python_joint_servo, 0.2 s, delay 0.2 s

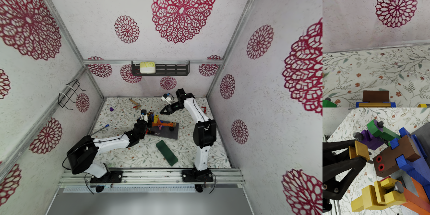R joints 13 112 106 -68 -58 -24, 372 -73 239, -5 85 -53, 69 -35 -63, 33. L joints -49 90 48 29 -38 -11, 364 33 212, 96 -19 -20, -19 -98 2, 24. Camera -118 -61 887, 64 -1 -77, -1 -100 0
right.servo_j([0.218, 1.963, 1.842, -1.188, -1.016, -0.417])
right.gripper.move(0.033)
left.servo_j([-0.860, 1.566, 0.840, 0.499, -0.671, -0.190])
left.gripper.move(0.024)

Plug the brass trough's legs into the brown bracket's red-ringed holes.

left.servo_j([-0.866, 1.598, 0.828, 0.510, -0.685, -0.181])
left.gripper.move(0.000)
